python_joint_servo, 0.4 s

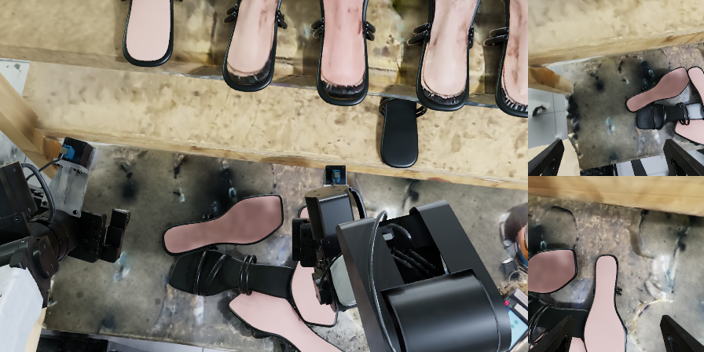R joints 18 111 24 25 9 11, 295 -110 177, 50 -1 -87, 7 -100 5, 80. L joints 24 70 26 -16 19 30, 263 235 299, 56 -11 -82, -20 -98 -1, 94. Camera 55 -22 1069, 34 3 -94, 9 -100 0
right.servo_j([0.318, 1.933, 0.418, 0.441, 0.166, 0.193])
right.gripper.move(0.080)
left.servo_j([0.413, 1.225, 0.446, -0.273, 0.337, 0.524])
left.gripper.move(0.094)

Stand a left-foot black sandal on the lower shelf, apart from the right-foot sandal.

right.servo_j([0.434, 2.158, 0.561, 0.291, 0.203, 0.338])
right.gripper.move(0.081)
left.gripper.move(0.095)
